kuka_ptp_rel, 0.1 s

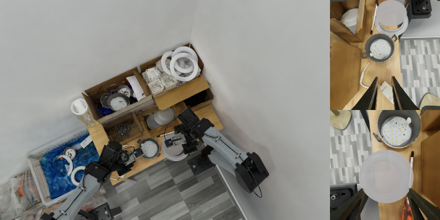R joints 14 53 27 -54 -23 -69, 126 -212 49, 6 41 -91, 100 -9 2, 87. L joints -54 81 47 -27 18 33, 151 17 85, 2 -55 -84, -100 2 -3, 29. Camera -43 -59 1278, 27 -13 -96, -45 -89 -1

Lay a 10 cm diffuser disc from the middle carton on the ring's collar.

R: GRIP(84.3)
L: PTP_REL {A1 -0.01, A2 -0.07, A3 -0.03, A4 0.11, A5 -0.11, A6 -0.06}
L: GRIP(30.3)
